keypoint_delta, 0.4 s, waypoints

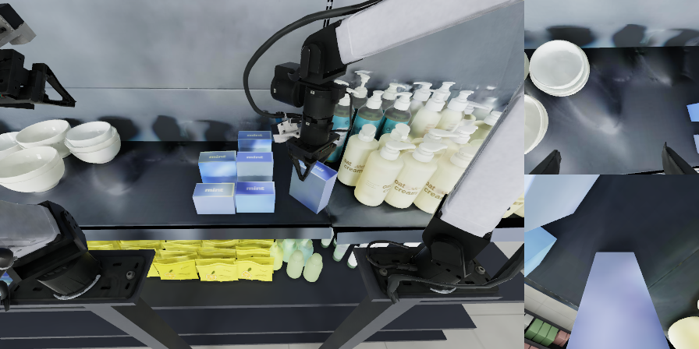R 111 320 374, 2 100 -2, 73 0 68, 41. L -383 161 371, 9 75 66, 100 -8 -5, 75. Camera 404, 1 66 75, 100 -1 0

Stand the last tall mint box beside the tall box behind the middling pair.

R497482505501500505493501495 L500500500505499500496500500
